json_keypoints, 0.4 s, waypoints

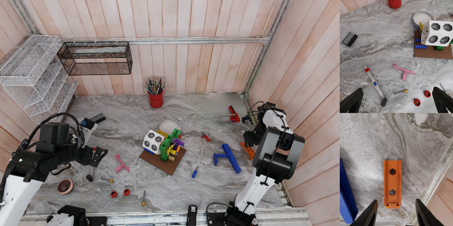R 319 -467 65, 3 -2 -100, 24 -97 3, 53. L 231 229 240, 59 -31 -74, -47 -88 0, 99. Camera -115 -55 858, 63 -1 -77, -3 -100 -1
{"right": {"points": [315.6, -464.2, 185.4, 310.7, -431.2, 64.5, 328.1, -502.2, 66.5]}, "left": {"points": [159.7, 266.5, 328.8, 202.5, 176.1, 239.6, 258.7, 281.5, 239.7]}}

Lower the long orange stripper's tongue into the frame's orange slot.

{"right": {"points": [312.2, -464.0, 162.8, 305.9, -429.5, 42.4, 322.8, -500.7, 43.3]}, "left": {"points": [159.7, 266.5, 329.0, 202.5, 176.1, 239.7, 258.7, 281.5, 239.9]}}
